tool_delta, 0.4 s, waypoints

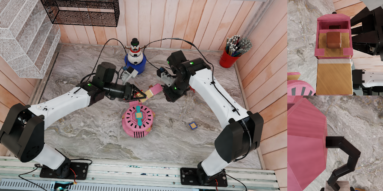R 131 682 387, -17 98 11, 78 7 62, 23. L 6 653 373, 93 36 -4, 33 -89 -32, 31. Camera 853, 2 86 50, 100 -2 0

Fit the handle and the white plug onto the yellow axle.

R498478498501502498487 L506502500500502503487
